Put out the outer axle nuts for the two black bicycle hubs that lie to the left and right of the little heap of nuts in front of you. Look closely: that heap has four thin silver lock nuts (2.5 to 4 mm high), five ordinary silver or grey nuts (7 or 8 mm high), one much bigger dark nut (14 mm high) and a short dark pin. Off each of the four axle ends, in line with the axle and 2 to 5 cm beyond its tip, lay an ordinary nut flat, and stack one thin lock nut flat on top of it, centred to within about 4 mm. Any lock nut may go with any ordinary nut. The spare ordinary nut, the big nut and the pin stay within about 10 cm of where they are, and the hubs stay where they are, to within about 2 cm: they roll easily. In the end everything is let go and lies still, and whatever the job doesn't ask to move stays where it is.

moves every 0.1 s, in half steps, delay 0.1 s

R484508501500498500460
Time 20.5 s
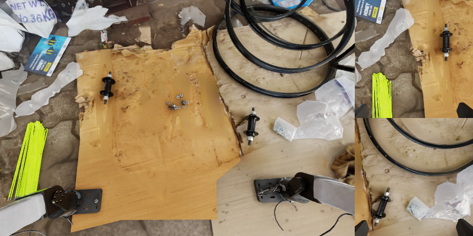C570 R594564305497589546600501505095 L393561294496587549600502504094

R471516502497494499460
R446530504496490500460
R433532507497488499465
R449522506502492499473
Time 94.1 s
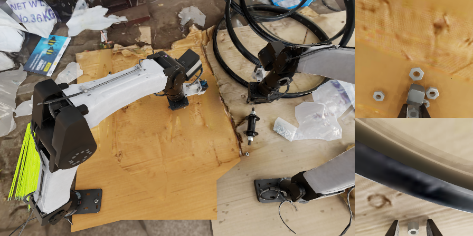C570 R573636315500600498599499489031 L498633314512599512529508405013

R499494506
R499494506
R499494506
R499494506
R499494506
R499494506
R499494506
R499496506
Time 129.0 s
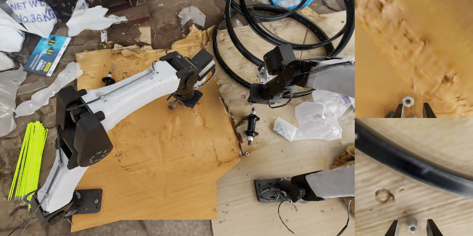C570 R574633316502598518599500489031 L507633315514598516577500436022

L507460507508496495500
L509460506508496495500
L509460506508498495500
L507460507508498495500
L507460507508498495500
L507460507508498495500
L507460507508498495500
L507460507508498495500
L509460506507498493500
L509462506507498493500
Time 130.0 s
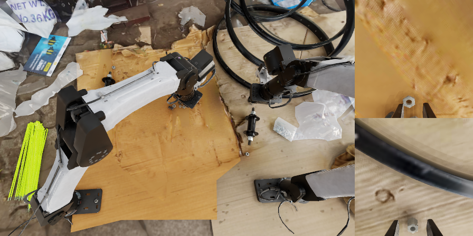C570 R574633316502598518599500489031 L507632315513598517578500437022

L508466505506498494500
L505476504504498495500
L505484504
L505484504
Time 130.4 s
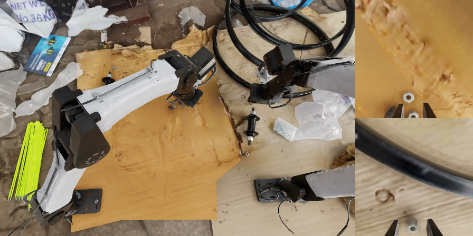C570 R574633316502598518599500489031 L507630315515597518578500438022

L505484504
L505484504
L505484504
L505484504
L505484504
L505484504
L504488502
L501492502
hold
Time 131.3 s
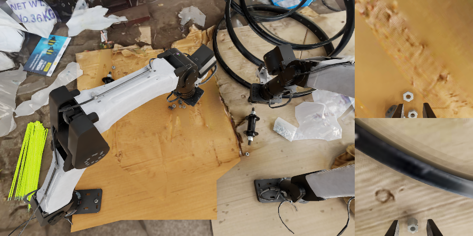C570 R574633316502598518599500489031 L508628316516597520578500438022

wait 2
L497508507
L494512513500502500500
L493514514
L496518512
L495524508
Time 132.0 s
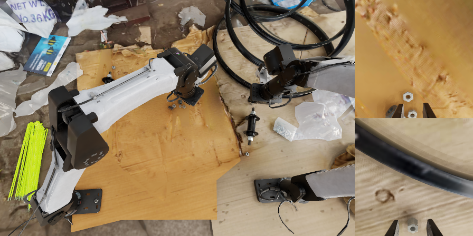C570 R574633316502598518599500489031 L508628316517596520578499437022

L494530506
L493538504
L489538502496502505500
L489536502496502505500
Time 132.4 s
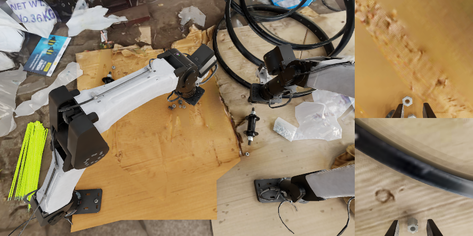C570 R574633316502598518599500489031 L509628317518596521578499437022

L489538502496502505500
L488540500496502505500
L487542501496502505500
L486540500494502506500
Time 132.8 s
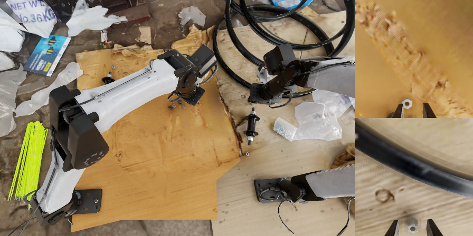C570 R574633316502598518599500489031 L509629317518596522578499437022

L488534500496502505500
L488532500496502505500
L488532500496502505500
L486532500494502506500
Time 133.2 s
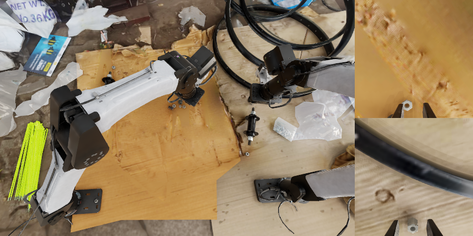C570 R574633316502598518599500489031 L509630317519596522578499437022

L486532500494502506500
L486530500494502506500
L487530499494500506500
L487530499494500506500
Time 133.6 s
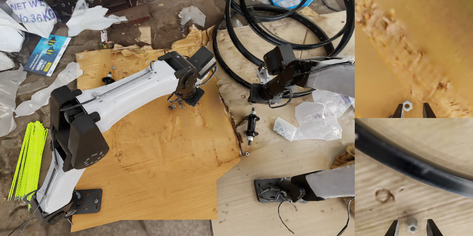C570 R574633316502598518599500489031 L509630317519596522577499437022

L487530499494500506500
L486530500494500506500
L486530500494500506500
L487530499494500506500
L487530499494500506500
L486530500494500506500
L486530500494500506500
L487530499494500506500
L487530499494500506500
L486530500494500506500
L487530499494500506500
L487530499494500506500
L487530499494500506500
L487530499494500506500
L486530500494500506500
L487530499494500506500
L487528499494500506500
L491528497494500506500
L490532495494500506500
L490538495496500505500
L490542495496500505500
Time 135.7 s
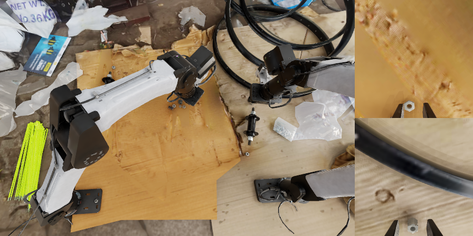C570 R574633316502598518599500489031 L509631317518596521577500437022

L492540495
L498524501
L500518504
L499516503
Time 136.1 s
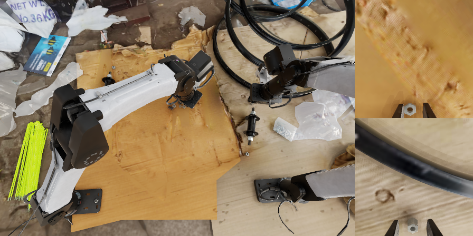C570 R574633316502598518599500489031 L508633317517596521577500437022

L497518502
L496518500
L496518500
L496518500
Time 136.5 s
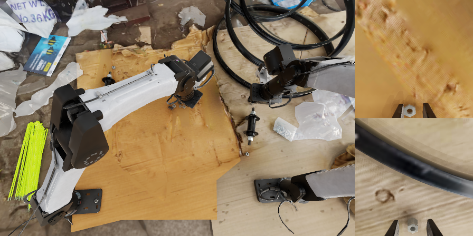C570 R574633316502598518599500489031 L508634317517596521577500437022

L496516500
L496516500
L496516500
L496516500
L496516500
L496516500
L496514500
L497512499
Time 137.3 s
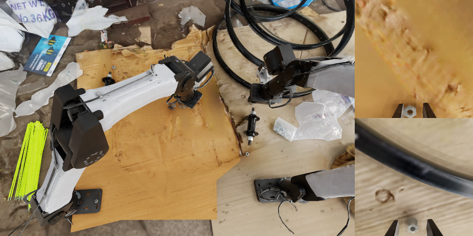C570 R574633316502598518599500489031 L508634317517596521577500437022

L499510498
L499508498
L499508498
L499508498
L499508498
L499508498
L499508498
L499508498
L499508498
L499508498498500501478
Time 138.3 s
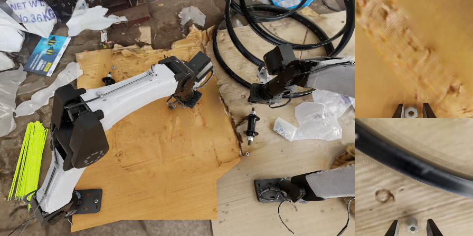C570 R574633316502598518599500489031 L508634317517596521578500437022

L499508498498500501478
L501508497497500502489
L501508494496500500489
L501506494496500500489
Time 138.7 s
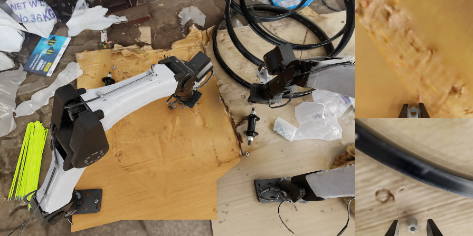C570 R574633316502598518599500489031 L508634318516596521578501437012

L501508494
L501508494
L501508494
L501506494
L501506494
L501508494
L501508494
L501508494
R500476504504500500500 L502470496500502496490
R499450510507500500500 L503434498503502493490
R494422516507498500489 L498400497503500493490
R490398521506494501489 L493366497503498493490
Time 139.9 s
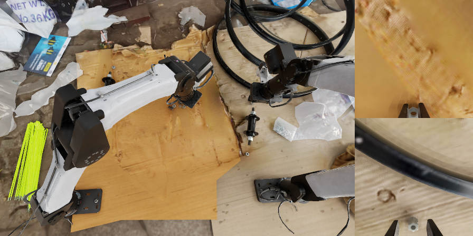C570 R573629318502598520599501489027 L507634317515597520577501437012

R467410519500482500494 L472360497505494490490
R447434510493472497500 L443374489503490491490
R443466496488468496500 L432402482501488494490
R438498485483466496500 L426424485501486494490
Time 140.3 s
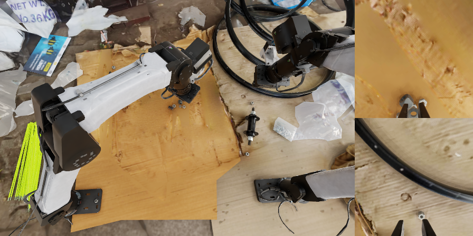C570 R567614325499597526600501499021 L500622317514597521579501439012

R441516478481468496500 L428446487503486493490
R435520480483466496500 L420462482503484493490
R450512485487474499500 L449456495507488488490
R451508484489474498500 L453448501510486486490
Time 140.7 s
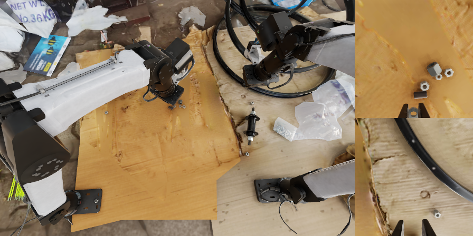C570 R558616324497598519599500513021 L486623313509598517583502444012

R450508482489472498500 L453446504514486484490
R438510481489466498500 L433452495511484488490
R433514477489464498500 L424452496511482488490
R436514474488462496500 L425452501511480488490
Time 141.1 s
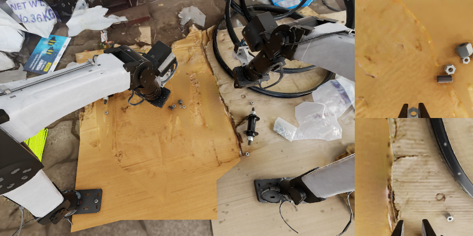C570 R550617323496599516596500527021 L475624311508598518587502450012

R438512473488462496500 L425456498511482488490
R438510473489462498500 L425456498512482490490
R439510472491462497500 L426456495512482490490
R438508471491464497500 L427454497512482490490
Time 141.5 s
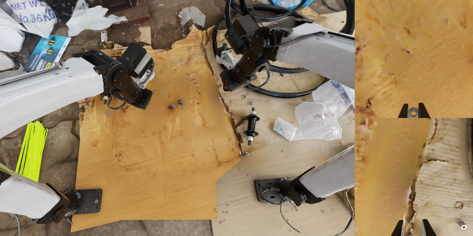C570 R540618320495599513590499543021 L460624309506598519591502459012

R438508471490464495500 L424454496512484490490
R438508471490464495500 L424458496512484490490
R440508470490464495500 L423460495512486492490
R441510467490464495500 L425462494512488492490
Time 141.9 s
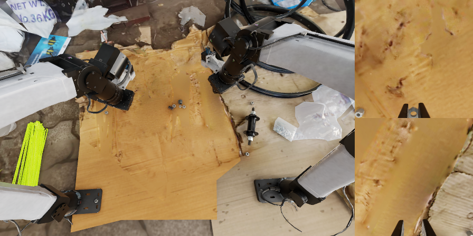C570 R530618318494599511581499558021 L445623308504598521595502470012

R439510468490462495500 L426462493512490492490
R438510466488462493500 L426464493511492491490
R430510464488460493500 L434478493511494491490
R424510463488458493500 L444494493512496492490
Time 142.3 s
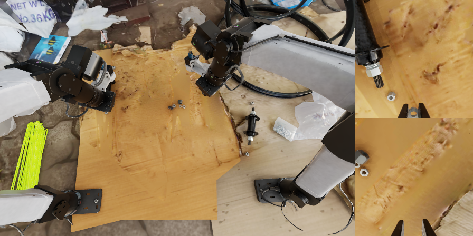C570 R519618316493599508570499571021 L431622306503598522598502478012

R436512463488464493500 L462498496510500494490
R442518466489468490500 L485500502512502492490
R455522470489474490500 L500494512513504491490
R459524474490478492500 L508494512513504491490
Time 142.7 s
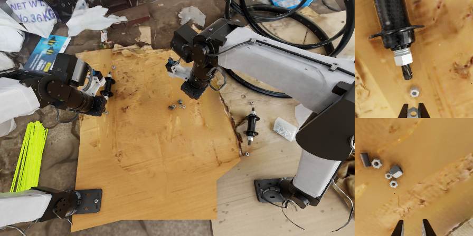C570 R507618314494600506557499582021 L424628304502598521598502480012

R469524474490480492500 L509492513512504492490
R482526476491486494500 L507488515512502492490
R490528480491490494500 L508486512510502494490
R495530482492494495500 L508486509508502495490
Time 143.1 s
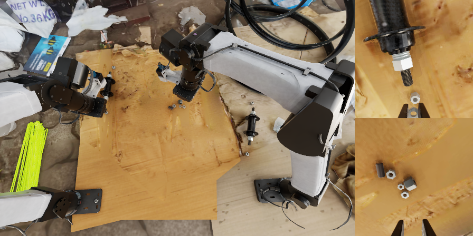C570 R503620312495600505552499585021 L424629304503597523598502479012

R494534483492496495500 L509486506508502495490
R494534483492496495500 L509486506506502494490
R495534482492496495500 L508486505506500494490
R495536482492496495500 L508484505506500494490
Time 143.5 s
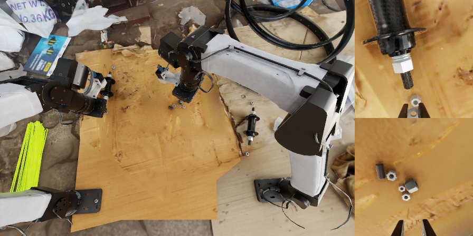C570 R503622312495600504552499586021 L424630305503597524598502479012

R498536482493496497500 L508484505506500494490
R500534481492496495500 L508484505506500494490
R500530481492496495500 L508484505506500494490
R498522482493496497500 L508484505506500494490
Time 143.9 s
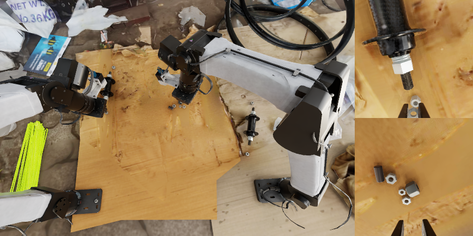C570 R503624312496600504552499586021 L424630305503597524598502479012

R498520482493496497500 L508484505506500494490
R500520481493496497500 L507484503506500494490
R500520481492496495500 L507482503506500494490
R500520481492496495500 L507482503504500495490
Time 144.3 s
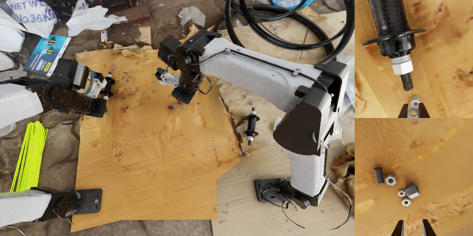C570 R502624312495600504552499586021 L424630305503597524598502479012

R500520481492496495500 L508482505506500494490
R500520481492496495500 L508482505506500494490
R500520481492496495500 L508482505506500494490
R501518483493496497500 L508482505506500494490
R501512487 L508482505506500494490
R503506493 L505482504504500495490
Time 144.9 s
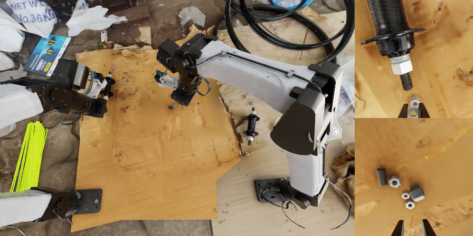C570 R502627311496600502550500586021 L425630305504597524598501478012

R502502496 L505482504505500497490
L503484505
L502484503
L502486503
L502486503
L502486503
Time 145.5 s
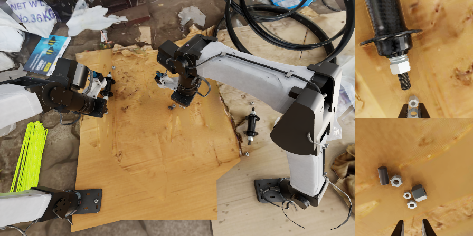C570 R502627310496600501550501586021 L425630305505597525598500478012

L502486503
L502486503
L502488503
L501492502
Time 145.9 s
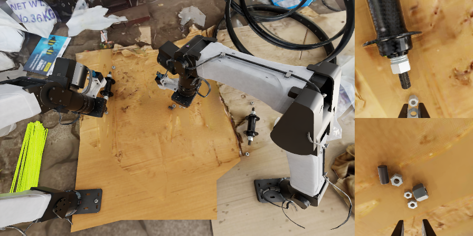C570 R502627310497600501550501587021 L425628305505596526598500478012

L501496502
R500496500
hold
R500498500502492499500 L500502500
R498500501502482499500 L500508500
R498502501502484499500 L500512500
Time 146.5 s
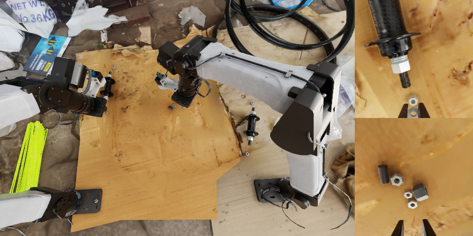C570 R502627310497600501548501588021 L425628305506596527598500478012

R498506501500488500500 L500516500
R499512503 L499520498
R499516503 L499522498
R501520502 L500522500
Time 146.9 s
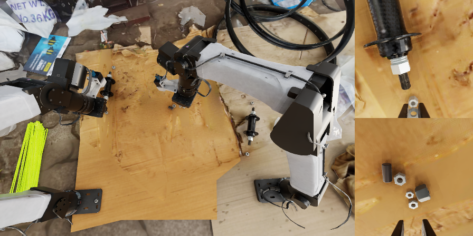C570 R502628309497600500543501590021 L425629305506596527598500478012

R501522502 L500520500
R499522503 L499520498
R499522503 L499520498
R498522504 L498520497
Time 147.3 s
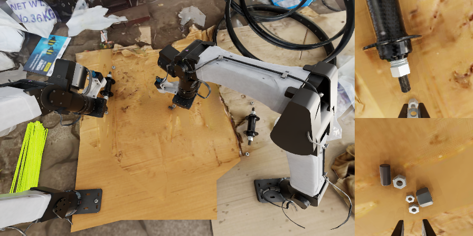C570 R503630309497600500543501590021 L425630306506596528598500478012

R499524503 L498520497
R499522503 L498520497
R499522503 L500520496
R499520503 L498520494
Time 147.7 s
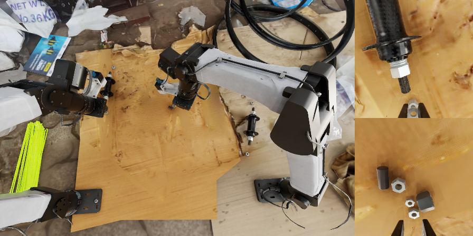C570 R503632309497600500543501590021 L425630306506596529598500478012

R499520503 L498520494
R499516503 L498520494
R501516502 L497518495
R501514502 L498518497
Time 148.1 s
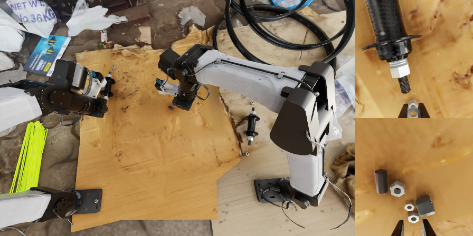C570 R502633309496600501543501590021 L425630306506596529598500478012

R503512501 L500518496
R503512501 L498518497
R503512501 L498518497
R503512501 L498518497
R503510501 L498518497
R503512501 L498518497
R503510501 L498516497
R503510501 L498508497
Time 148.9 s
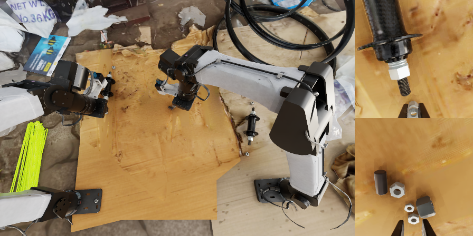C570 R502633309496600501543501590021 L425632305506596527598500478012

R503510501 L499504498
R503510501
R503510501
R503510501
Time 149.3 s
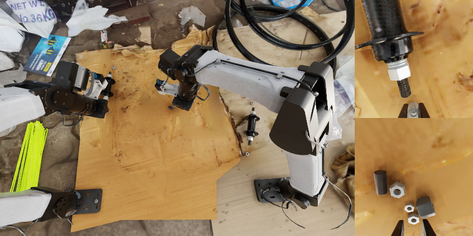C570 R502634309497600501543501590021 L425632305506596527598500478012

R501508502
R501504502
hold
R499498503
